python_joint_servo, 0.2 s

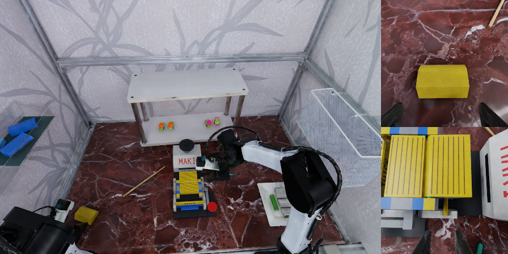R joints 23 104 68 -38 -31 -64, 310 -79 79, 0 56 -83, 100 1 0, 25. L joints 74 84 33 -41 44 93, 166 445 49, 66 -24 -71, -34 -94 0, 88. Camera -116 22 828, 70 -4 -72, -6 -100 0
right.servo_j([0.399, 1.818, 1.187, -0.661, -0.533, -1.110])
right.gripper.move(0.025)
left.servo_j([1.289, 1.475, 0.581, -0.718, 0.762, 1.626])
left.gripper.move(0.088)

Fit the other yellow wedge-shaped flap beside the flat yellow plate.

right.gripper.move(0.026)
left.servo_j([1.249, 1.491, 0.538, -0.588, 0.761, 1.543])
